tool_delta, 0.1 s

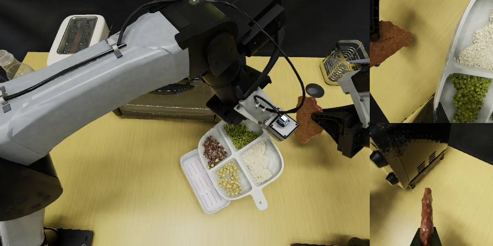R 274 379 210, -48 56 68, 82 2 57, 10. L 126 363 205, 52 85 -4, -69 39 -61, 5. Camera 555, -2 89 46, 100 3 0

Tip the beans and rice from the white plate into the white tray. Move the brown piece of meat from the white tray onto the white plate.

R500500500500500500490 L500498499502500500495
